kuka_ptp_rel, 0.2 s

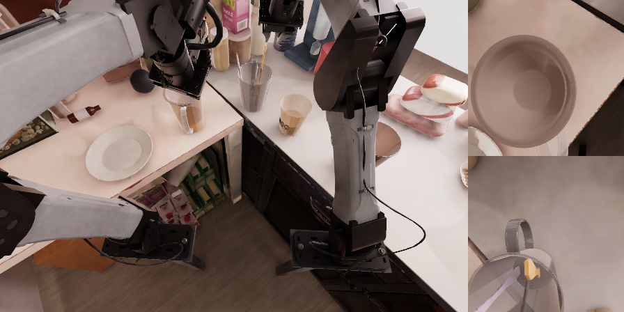R joints 18 132 147 -82 2 19, 488 -65 221, 37 8 -93, -1 -100 -9, 28. L joints -23 76 69 -56 -17 -4, 309 141 211, 52 10 -85, -19 -95 -23, 52. Camera -83 3 553, 52 4 -86, 5 -100 -2

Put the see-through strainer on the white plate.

R: GRIP(28.2)
L: PTP_REL {A1 -0.72, A2 3.74, A3 -0.99, A4 3.79, A5 -0.51, A6 -0.95}
L: GRIP(33.0)
